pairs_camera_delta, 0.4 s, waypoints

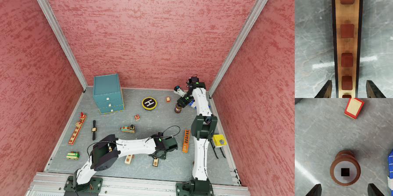R 253 38 981, -23 42 88, 73 -52 44, 64. L 65 350 833, 5 49 87, 98 16 -15, 48. Camera 896, 1 -64 -77

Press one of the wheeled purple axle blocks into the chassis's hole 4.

R: position x=+0 y=+0 z=+0 rotation rx=+0.1 ry=+0.0 rz=+0.0 | L: position x=-2 y=+4 z=+11 rotation rx=-0.3 ry=-0.6 rz=+0.2 grip=+1
